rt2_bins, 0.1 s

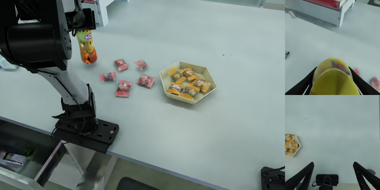R 271 -353 307, 45 0 -89, 2 -100 0, 94. L 318 472 178, 65 33 -68, 45 -89 0, 68. Camera -279 25 551, 64 22 -73, 32 -95 -1

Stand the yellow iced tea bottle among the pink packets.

0 128 128 128 128 128 128 0 125 114 135 128 129 118 100
